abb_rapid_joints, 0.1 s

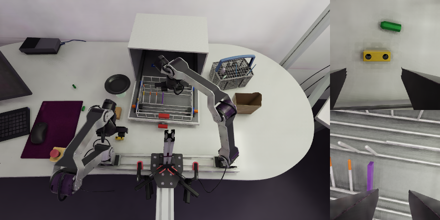R joints 43 117 109 -70 7 38, 339 -14 169, 23 2 -97, 8 -100 0, 33. L joints -8 54 31 -67 1 -9, 118 268 79, 1 -1 -100, -2 -100 1, 63. Camera -188 14 920, 48 0 -88, 2 -100 1
T_ROB_R: MoveAbsJ [43.4,117.5,108.6,-69.9,7.5,37.9], vmax, fine, tool0;
T_ROB_R: g_MoveTo 33.4;
T_ROB_L: MoveAbsJ [-8.0,54.1,30.9,-66.7,1.3,-9.1], vmax, fine, tool0;
T_ROB_L: g_MoveTo 63.3;

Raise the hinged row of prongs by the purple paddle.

T_ROB_R: MoveAbsJ [44.9,121.2,113.3,-71.7,8.5,41.5], vmax, fine, tool0;
T_ROB_R: g_MoveTo 34.0;
T_ROB_L: MoveAbsJ [-7.9,54.2,30.2,-67.9,0.5,-9.0], vmax, fine, tool0;
T_ROB_L: g_MoveTo 64.3;
